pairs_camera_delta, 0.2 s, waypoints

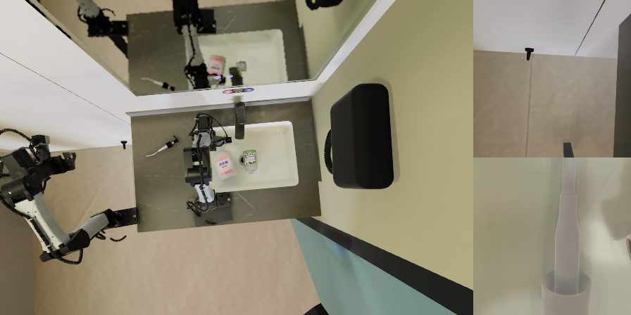R -133 -77 1400, 8 6 100, 5 100 -6, 54. L -668 0 1015, -8 -38 92, 99 -16 2, 94. Camera 1445, 0 -10 -100

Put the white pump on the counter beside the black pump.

R: position x=+2 y=+9 z=+31 rotation rx=-1.7 ry=-0.2 rz=-0.2 grip=+1 | L: position x=+0 y=+0 z=+0
